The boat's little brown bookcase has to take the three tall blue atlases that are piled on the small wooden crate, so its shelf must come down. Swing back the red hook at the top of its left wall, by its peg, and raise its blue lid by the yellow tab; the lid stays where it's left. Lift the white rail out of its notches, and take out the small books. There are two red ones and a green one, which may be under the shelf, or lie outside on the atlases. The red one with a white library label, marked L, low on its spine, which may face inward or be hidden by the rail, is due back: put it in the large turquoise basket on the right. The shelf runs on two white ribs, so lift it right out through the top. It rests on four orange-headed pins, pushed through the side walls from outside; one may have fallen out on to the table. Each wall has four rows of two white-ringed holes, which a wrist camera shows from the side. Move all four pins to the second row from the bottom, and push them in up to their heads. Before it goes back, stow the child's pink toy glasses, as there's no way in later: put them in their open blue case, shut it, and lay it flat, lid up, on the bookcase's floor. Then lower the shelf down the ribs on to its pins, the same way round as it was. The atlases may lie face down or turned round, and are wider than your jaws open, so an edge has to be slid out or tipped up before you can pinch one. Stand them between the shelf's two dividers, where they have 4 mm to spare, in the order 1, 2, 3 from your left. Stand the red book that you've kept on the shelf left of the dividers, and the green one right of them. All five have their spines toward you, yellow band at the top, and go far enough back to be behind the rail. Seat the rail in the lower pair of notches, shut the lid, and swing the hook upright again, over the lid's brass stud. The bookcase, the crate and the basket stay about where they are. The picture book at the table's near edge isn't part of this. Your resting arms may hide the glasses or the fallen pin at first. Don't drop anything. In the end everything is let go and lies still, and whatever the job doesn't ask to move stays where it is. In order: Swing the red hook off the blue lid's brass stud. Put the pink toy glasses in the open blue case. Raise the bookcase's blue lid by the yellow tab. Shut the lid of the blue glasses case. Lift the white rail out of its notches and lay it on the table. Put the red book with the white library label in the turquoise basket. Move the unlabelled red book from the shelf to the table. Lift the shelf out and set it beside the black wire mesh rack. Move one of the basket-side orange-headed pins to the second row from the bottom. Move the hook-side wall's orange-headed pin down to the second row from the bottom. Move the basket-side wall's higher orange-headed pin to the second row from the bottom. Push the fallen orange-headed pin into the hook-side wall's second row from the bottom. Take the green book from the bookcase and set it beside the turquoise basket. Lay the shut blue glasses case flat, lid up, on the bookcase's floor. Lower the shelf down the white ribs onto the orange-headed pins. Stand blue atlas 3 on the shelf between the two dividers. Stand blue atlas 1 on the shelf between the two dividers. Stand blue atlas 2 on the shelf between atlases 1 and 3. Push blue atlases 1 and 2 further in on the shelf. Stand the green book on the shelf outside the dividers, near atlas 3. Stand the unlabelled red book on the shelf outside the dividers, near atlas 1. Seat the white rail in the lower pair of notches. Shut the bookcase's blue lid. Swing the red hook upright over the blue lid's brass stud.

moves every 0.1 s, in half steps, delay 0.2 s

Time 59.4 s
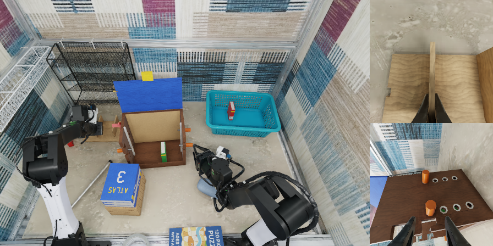C550 R506685371452516586501598482040 L387711416498580560600501502006

L500496502502498500528
L500496502502498500528
L500498502502498500521
hold
hold
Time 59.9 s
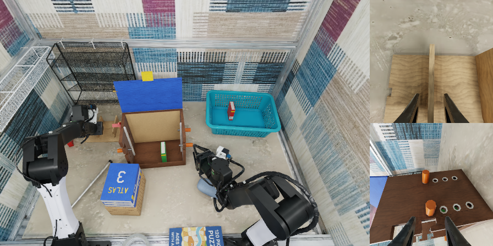C550 R506685371452516586501598482040 L388711417498580560600501502033

hold
L500482478497498496500
L503462457495498495500
L509440432490490477500
L516418410490484461500
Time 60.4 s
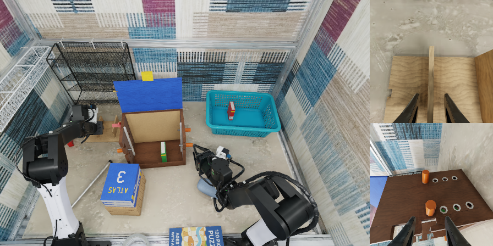C550 R506685371452516586501598482040 L388710415499580560600499502033

L532412400485472435500
L543424388476462415500
L556446382466456402505
L569460377459456397505
L575468374453454396500
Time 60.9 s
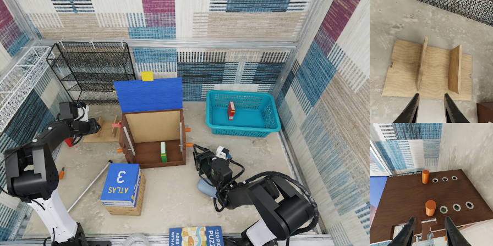C550 R506685371452516586501598482040 L394693401520579558590462521036

L577464376451454397500
L576460380447452399500
L576460382444454402500
L575460387438454405500
L575464389432456406500
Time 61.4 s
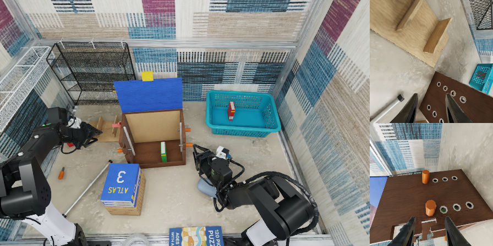C550 R506685371452516586501598482040 L405686385547573549552432552038

L571470399431460410500
L568474408432462416500
L565486429440472429500
L566494445448478442500
L561510464461490460500
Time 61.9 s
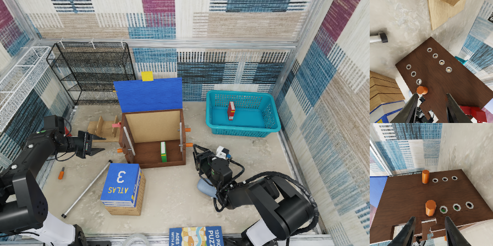C550 R506685371452516586501598482040 L416681371568561541504441581038

L555524475474498476500
L538516482485500484500
L520512485488500490500
L510508484488498490500
L509506482490500491500
